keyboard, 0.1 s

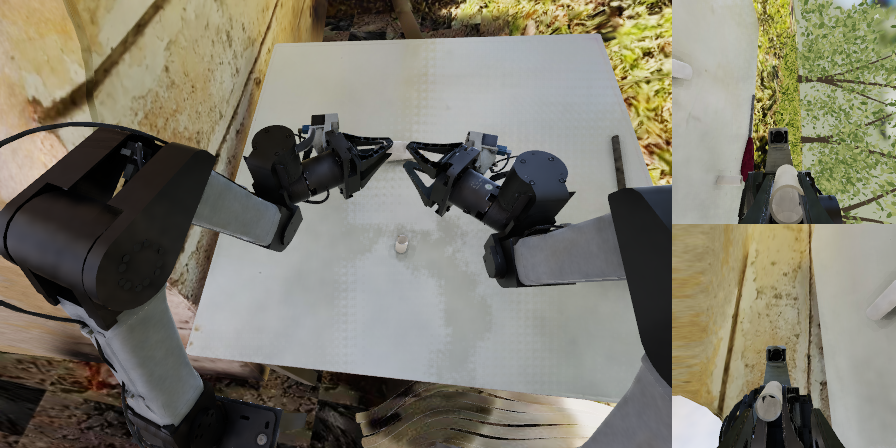R 89 420 356, -72 3 70, 0 100 -5, 42. L 45 411 372, 91 2 42, 1 -100 3, 18. Camera 553, -7 87 49, 100 8 0

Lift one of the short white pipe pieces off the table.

R> a3 w1 x3 L> x14
